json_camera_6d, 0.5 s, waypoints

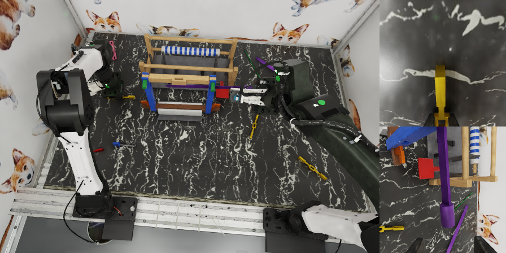R 197 -109 690, -25 -33 91, 5 -94 -33, 45. L -279 -121 910, 9 40 91, -2 -92 40, 13. Camera 801, 1 -40 -92
{"right": {"position": [0.197, -0.109, 0.690], "rotation": [-0.968, 0.039, -0.248, 0.047, -0.943, -0.329], "gripper": 0.045}, "left": {"position": [-0.279, -0.121, 0.910], "rotation": [-0.996, 0.050, 0.071, -0.018, -0.916, 0.401], "gripper": 0.013}}

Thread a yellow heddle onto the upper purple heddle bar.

{"right": {"position": [0.213, -0.075, 0.662], "rotation": [-0.945, -0.188, -0.269, 0.228, -0.966, -0.123], "gripper": 0.039}, "left": {"position": [-0.281, -0.140, 0.866], "rotation": [-0.996, 0.046, 0.070, -0.016, -0.925, 0.379], "gripper": 0.000}}
